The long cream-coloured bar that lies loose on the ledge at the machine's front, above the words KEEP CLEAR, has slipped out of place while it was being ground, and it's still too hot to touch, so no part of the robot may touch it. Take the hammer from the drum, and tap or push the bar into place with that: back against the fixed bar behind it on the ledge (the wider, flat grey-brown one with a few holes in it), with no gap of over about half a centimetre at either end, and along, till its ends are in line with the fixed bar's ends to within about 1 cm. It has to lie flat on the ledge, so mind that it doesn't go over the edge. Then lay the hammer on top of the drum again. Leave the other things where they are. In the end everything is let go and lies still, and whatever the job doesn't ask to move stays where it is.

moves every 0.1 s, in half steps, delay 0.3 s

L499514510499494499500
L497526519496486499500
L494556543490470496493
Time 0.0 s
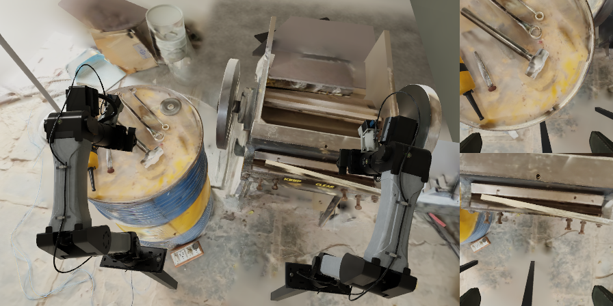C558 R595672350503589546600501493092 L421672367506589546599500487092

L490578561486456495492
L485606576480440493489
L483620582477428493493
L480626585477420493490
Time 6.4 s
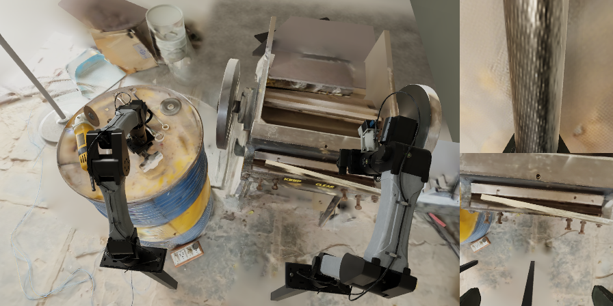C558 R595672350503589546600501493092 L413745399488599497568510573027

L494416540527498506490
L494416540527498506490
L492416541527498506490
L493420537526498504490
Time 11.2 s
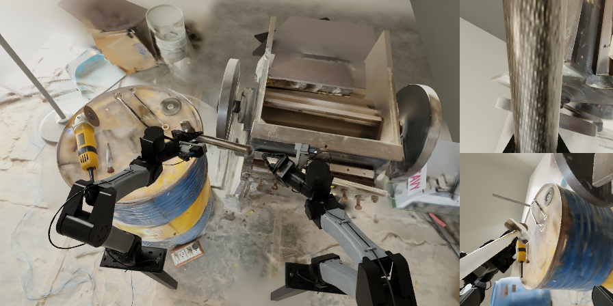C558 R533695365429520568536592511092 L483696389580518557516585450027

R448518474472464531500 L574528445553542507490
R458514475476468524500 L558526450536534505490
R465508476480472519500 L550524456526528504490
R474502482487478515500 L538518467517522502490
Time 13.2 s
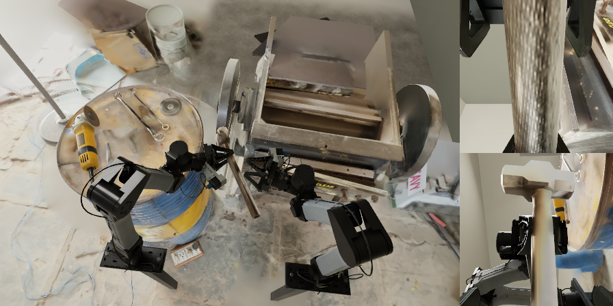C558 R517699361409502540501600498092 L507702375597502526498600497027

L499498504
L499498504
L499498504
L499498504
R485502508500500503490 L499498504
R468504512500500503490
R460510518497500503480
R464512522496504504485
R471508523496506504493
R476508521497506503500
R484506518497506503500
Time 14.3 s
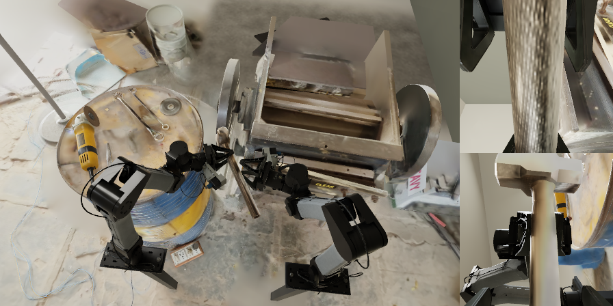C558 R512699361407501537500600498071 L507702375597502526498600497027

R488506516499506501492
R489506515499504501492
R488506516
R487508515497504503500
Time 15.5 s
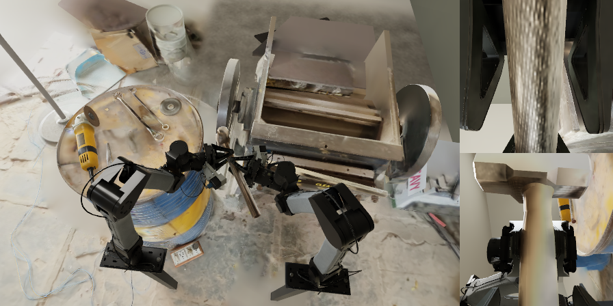C558 R504701364407499538497600497060 L508701375597502526499600497027

R502502504
hold
hold
hold
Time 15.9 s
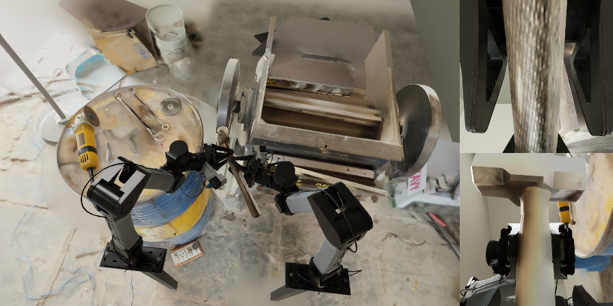C558 R504701365408499539497600496060 L508701375596502526499600497027

R500500500500500500460
R500500500500500500460
R500500500500500500461
R500502500500500500473
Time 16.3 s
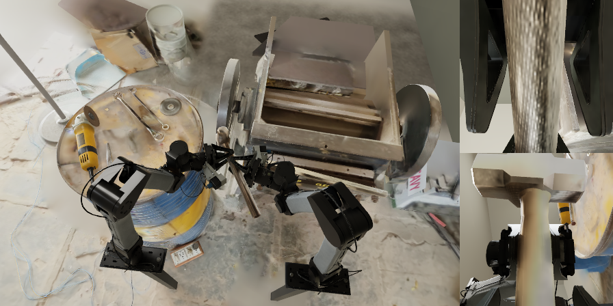C558 R504701365408499539497600496060 L508701375596502526499600497027

R500502500500500500473
R500502500500500500473
hold
hold
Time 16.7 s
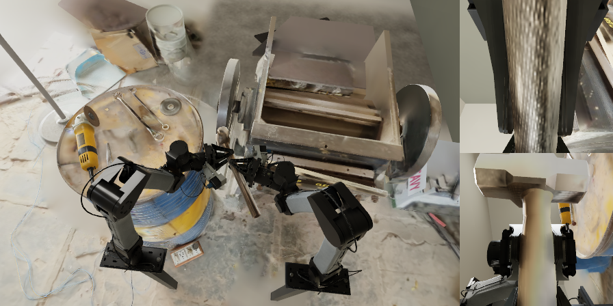C558 R504701365408498539497600497027 L508702375596502526498600496027

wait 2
L500500500500500500540
L501500499500500500540
L500506497499500501540
R500482494 L497516494496500504526
R500478494506498503490 L497516494496500504520
R500470494510496504490 L495518493496500504507
R500466494513496504490 L497520494496500504500
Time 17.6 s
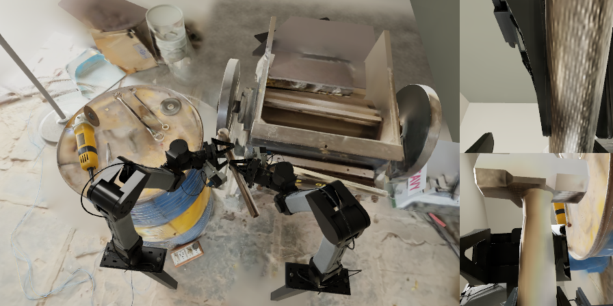C558 R504705366409502541499600492027 L508699376596500526500600498079

R500468494513496504490 L497520494496500504500
R500468494513496504490 L497518494496500504500
R500470494511496502490 L484518491496506504500
R500472494511498502490 L471520487496514504500
R500474497509498502490 L455522481496524504500
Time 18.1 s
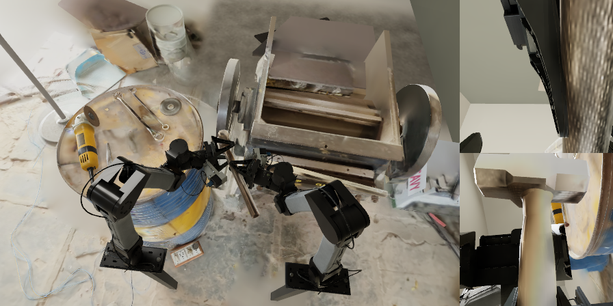C558 R504706366409503541499600491027 L508699376597500526501600499092

R501476501509502502490 L442524480496528504500
R503480506507504501490 L454526480493524505500
R503484508506506503490 L463530472493526505500
R505486510504506501490 L470534470490526505500
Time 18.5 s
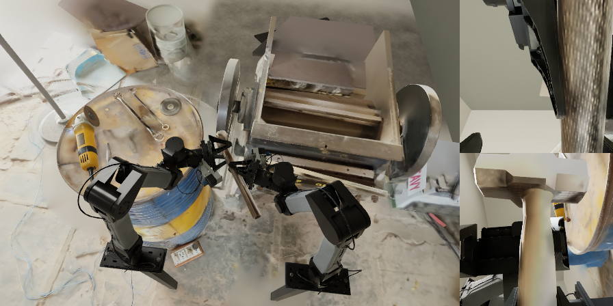C558 R504704364407502537499600492027 L504697375598499520501600500092

R505490510504506501490 L469536475489524506500
R503490508504504501490 L473538476488522505500
R500490506 L479536478488518505500
R499490501 L481536483488516505500
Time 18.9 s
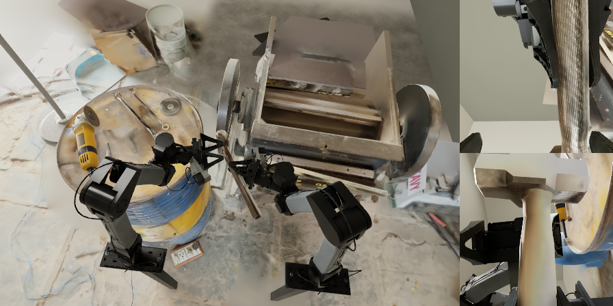C558 R504704364407501537499600493027 L498696374599498511501600502092

R499490501 L478536486488516505500
R499490501 L477536487488514505500
R499492501 L482536490485514505500
R499494501 L488536492486510504500
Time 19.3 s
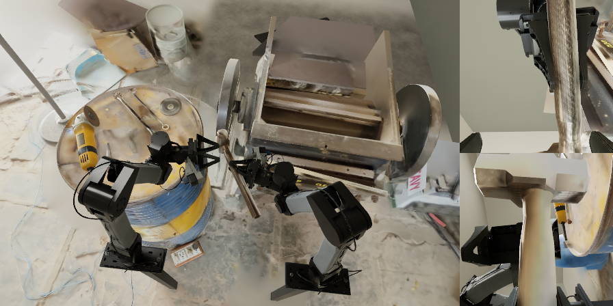C558 R504703365408501539499600494027 L495696371600499503501600503092

R499496501 L493534496486506504500
R499496501 L496536499485504505500
R499496501 L494538500482504505500
L496538502482502505500
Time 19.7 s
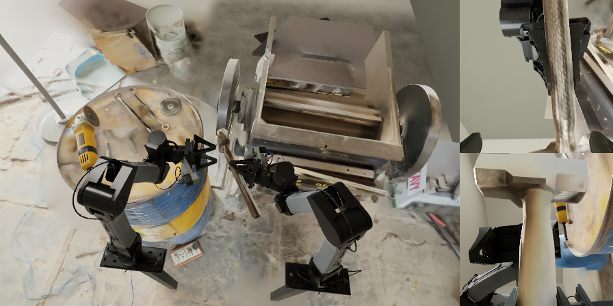C558 R504703365408501539498600494027 L493695370600498499502600504092

L496534502486502504500
L499530501486500504500
L497522500490500502500
L499512499493500502500
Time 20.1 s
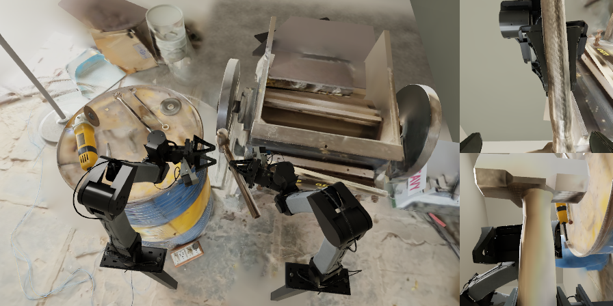C558 R504703365408501539498600495027 L493697370600499497501600502092

L499510499
L500506497
L500506497
L500506497
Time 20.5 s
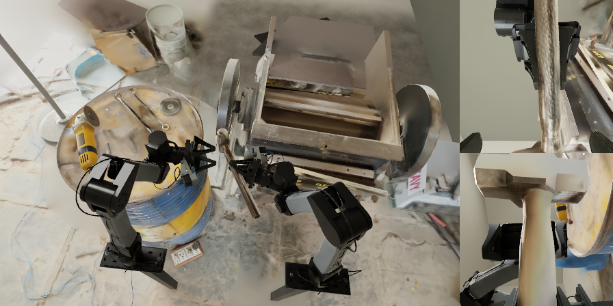C558 R504703365408501539498600495027 L492699370600500497500600498092

L499504499
hold
hold
hold
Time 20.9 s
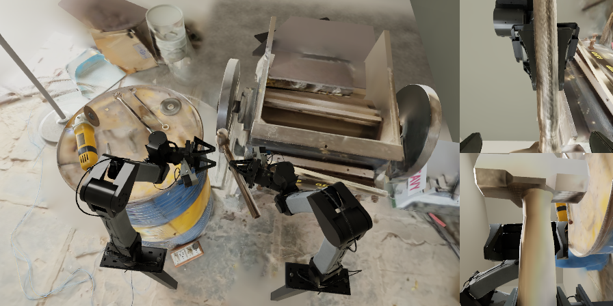C558 R504703365408501539498600495027 L492700370600500497500600497092

hold
hold
hold
hold
R515502498500502494490
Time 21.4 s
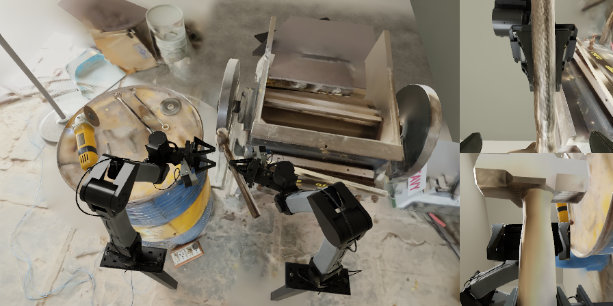C558 R504702365408500539498600495027 L492700370600500497500600497092

R532502497500502492490
R573502493502504477490
R610502489504506469490
R646502481511506458490
R664508473517504451490
R664516462517496445490
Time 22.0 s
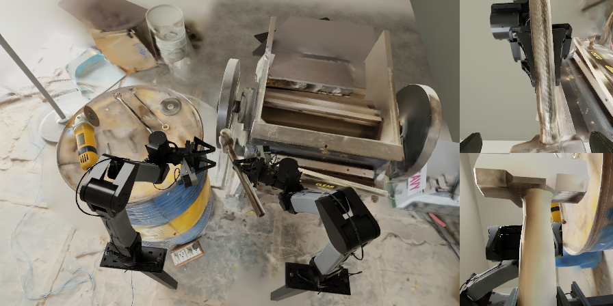C558 R507703365408506539503600492027 L492700370600500497500600497092

R654508464521486447490
R644486471530476449490
R641466479539470451490
R635462482542466454490
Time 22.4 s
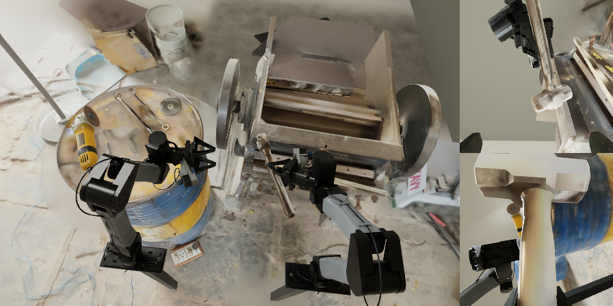C558 R542707364423539550533592478027 L492700370600500497500600497092

R634480483533468457490
R632508479521470462490
R633534472510476468490
R630548466504482471490
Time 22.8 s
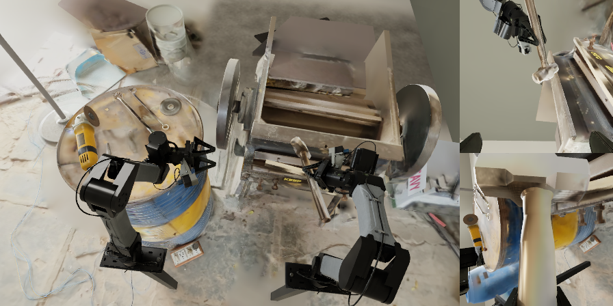C558 R572704361442561554564575483027 L492700370600500497500600497092

R627550467504484477490
R621550464502486483490
R616554464502488489490
R611562463502490491490
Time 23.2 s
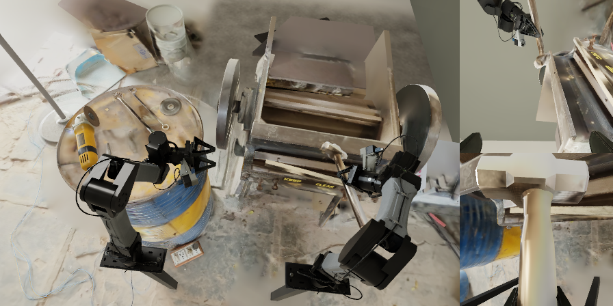C558 R599705358462574555585552488027 L492700370600500497500600497092

R610570465505492494490
R609576463507494495490
R606580463508494497490
R603582464508496497490
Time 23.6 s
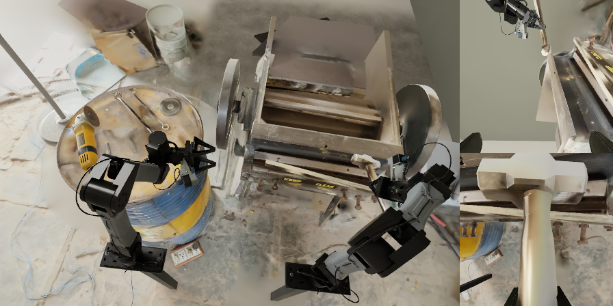C558 R631712350488583554597522488027 L492700370600500497500600497092

R602584468510496498490
R600584469513496498490
R599586471513496498490
R582586477514496502490
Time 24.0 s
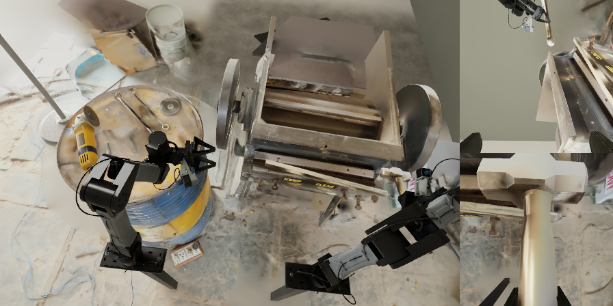C558 R656720343507584553599501486027 L492700370600500497500600497092

R566586484516496503490
R531600498518494513490
R508616510518494519490
R477626520518492527490
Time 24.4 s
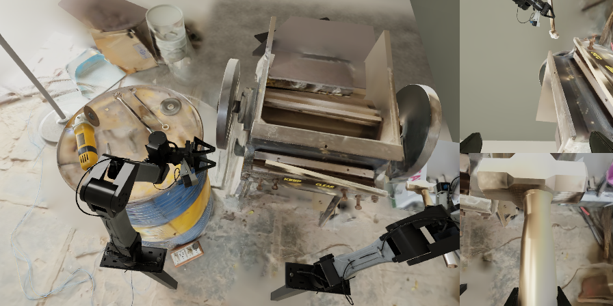C558 R685730334528581552596477485027 L492700370600500497500600497092

R456630525519494533490
R425612526517494537490
R402596528519496539490
R385580526518496543490
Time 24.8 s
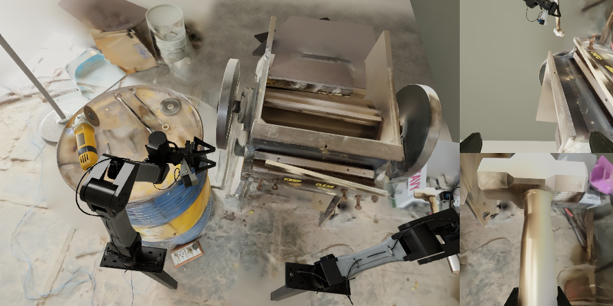C558 R696741332535578552593467486027 L492700370600500497500600497092

R378570527518496546490
R392554530518496543490
R409536529520496537490
R425524526522498533490
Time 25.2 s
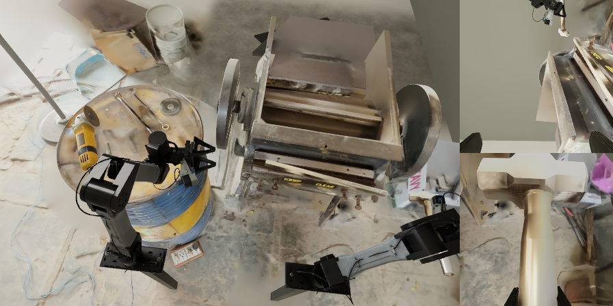C558 R694749332536578551593467486027 L492700370600500497500600497092

R427524521522500533490
R423526519520498534490
R422528518519498536490
R430520521519496533490
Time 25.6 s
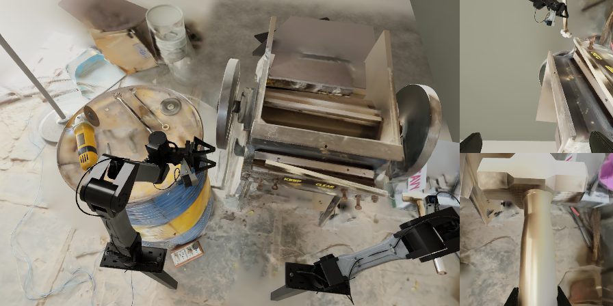C558 R691752333534579551594468486027 L492700370600500497500600497092

R449506524520496523490
R473492527519494512490
R484486526516494506490
R490486520511492502490
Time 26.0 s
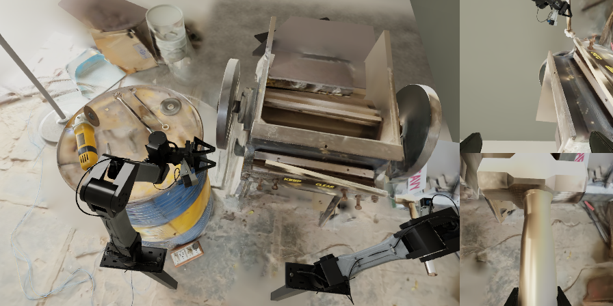C558 R684756332526582551597480484027 L492700370600500497500600497092

R494488513508494500490
R498490509506496500490
R499494504
R500496500
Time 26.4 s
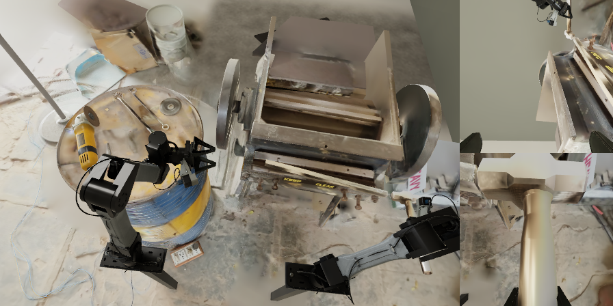C558 R682756334523580556597484483027 L492700370600500497500600497092

hold
hold
hold
hold
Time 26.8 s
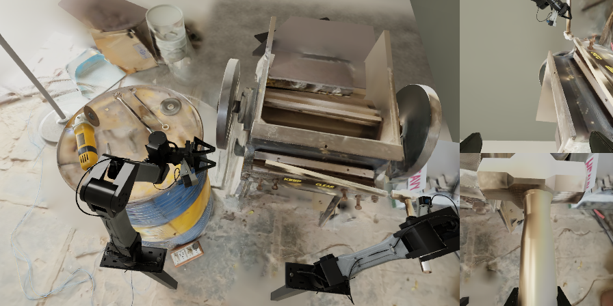C558 R681755336521579558598485484027 L492700370600500497500600497092

hold
hold
R499506499
R497512500
R496514499
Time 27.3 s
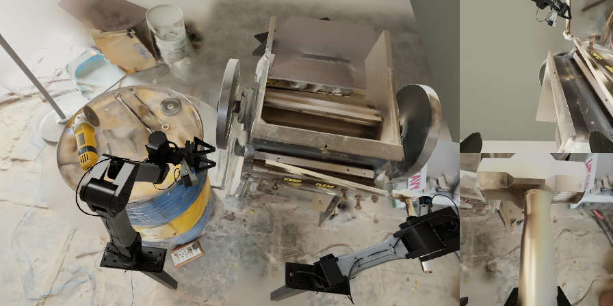C558 R682755336522578558598485484027 L492700370600500497500600497092

R492518500
R486520504
R487518502
R490514502
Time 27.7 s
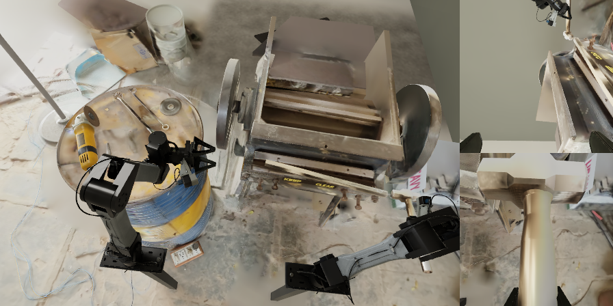C558 R682755336522578558597484484027 L492700370600500497500600497092

R493512502
R497510500
R497510500
R497510500
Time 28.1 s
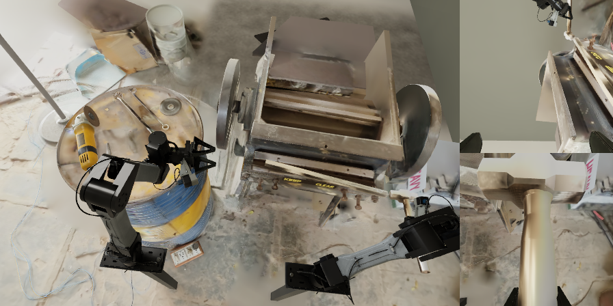C558 R680756336522578558598484485027 L492700370600500497500600497092

R497510500
R497510500
R497510500
R497510497
R497510497
R497508497
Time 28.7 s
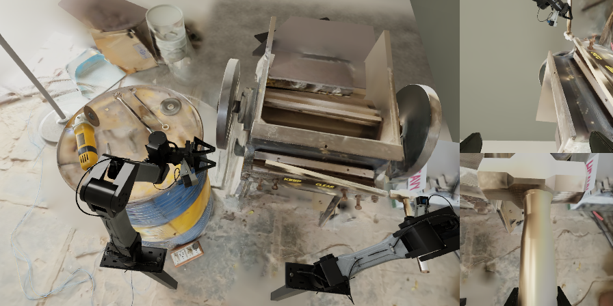C558 R680756336522578559597484485027 L492700370600500497500600497092

R499508499
R500506497
R499506499
R499506499
R499506499
R499506499
R499506499
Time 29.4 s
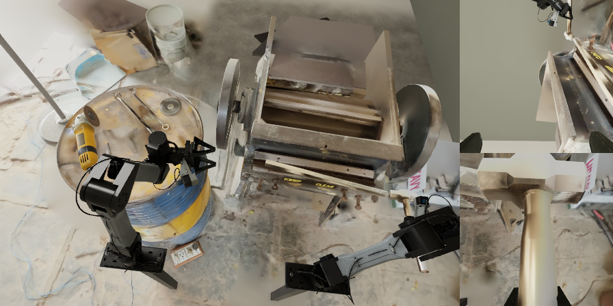C558 R680756336522578558597484484027 L492700370600500497500600497092

R499506499
R499506499
R499506499
R499506499
R493506502
R486508504
R479510505
R475508507
R472502510
R467500513
R458496516
R454492518500492500490
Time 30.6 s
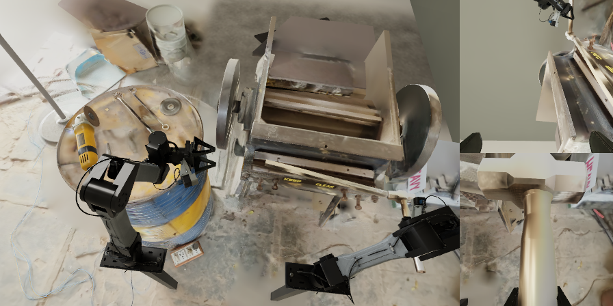C558 R679758336523578558597484483027 L492700370600500497500600497092

R456488519500490500490
R453488522500486500490
R450488525501484501490
R446490527501484501490
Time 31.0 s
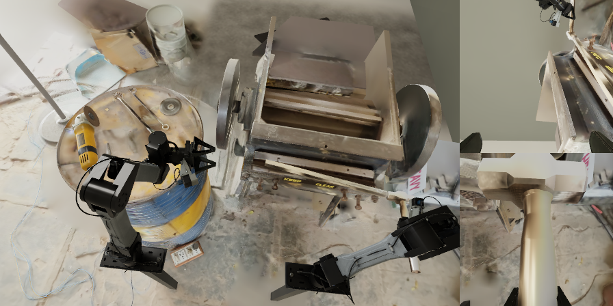C558 R678759336526578557596484479027 L492700370600500497500600497092

R442490528503482503490
R438492530503482503490
R441492530504480504490
R445494531503478506490
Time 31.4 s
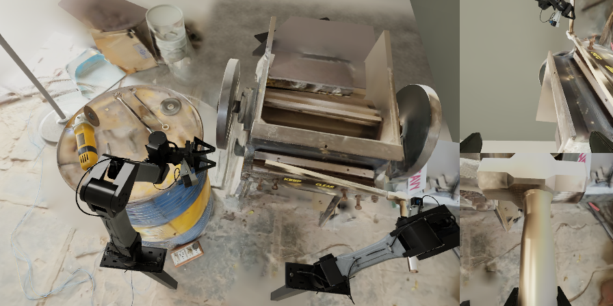C558 R677759335529579555595482476027 L492700370600500497500600497092

R448494531504476504490
R448494531504476504490
R448494531504476504490
R448494531504476504490
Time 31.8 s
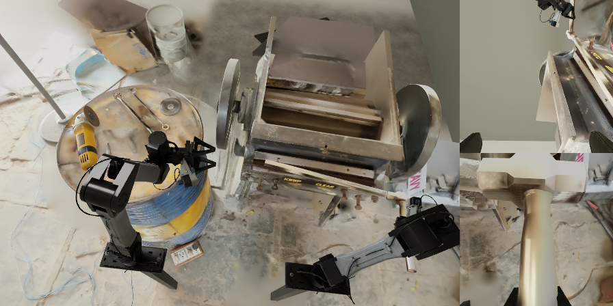C558 R676759335530579554595481475027 L492700370600500497500600497092

R451496531506478505490
R455496529506478505490
R455496529506478505490
R456496528506480505490
R456496528506480505490
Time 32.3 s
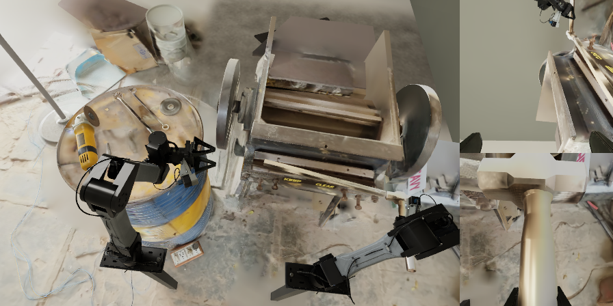C558 R675758335530579554595481476027 L492700370600500497500600497092

R456496528506480505490
R456496528506478505490
R455496529506478505490
R455496529506478505490
R456496528506480505490
R456496528506480505490
R500500500500500500490
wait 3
R507498501501494501490
R516496501503490503490
R523492502504486504490
R527492503507484501490
R533494505508484500490
R532498507510486501490
R527492506510492498490
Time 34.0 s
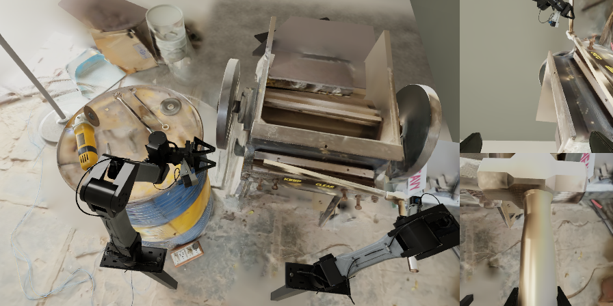C558 R675757335526581553596483479027 L492700370600500497500600497092

R524486503510494498490
R521486503508498500490
R521488503510498498490
R521488503510498498490
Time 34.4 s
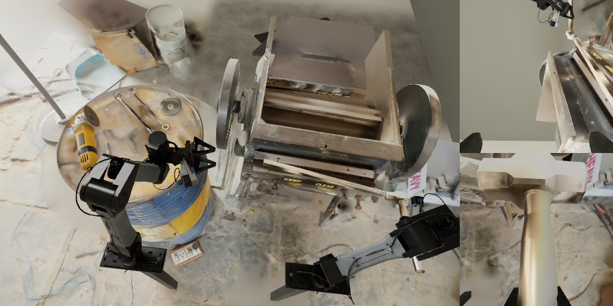C558 R676757335522581554597484484027 L492700370600500497500600497092

R521488503510498498490
R521488503510498498490
R521488503510498498490
R520490505508498500490
R519492503506500500490
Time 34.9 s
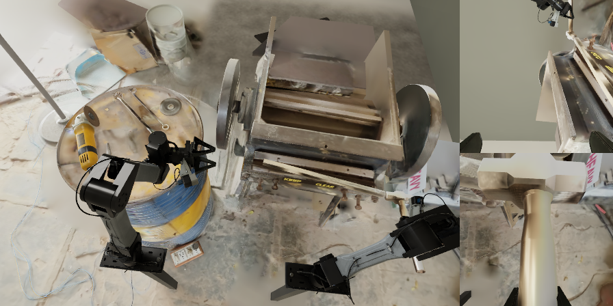C558 R676757335522581555597484484027 L492700370600500497500600497092

R517496499
R514500496
R511500494499506499490
R510502492499506499490
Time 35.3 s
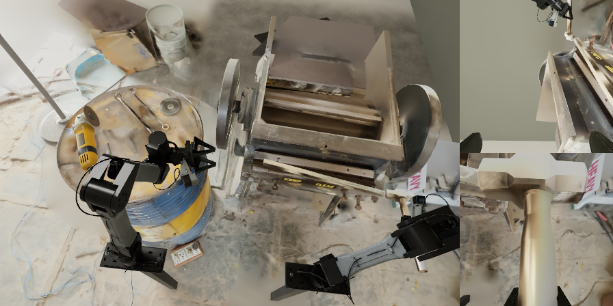C558 R677756336520579558598485487027 L492700370600500497500600497092

R508502494499506499490
R508502494499506499490
R508502494
R505502494
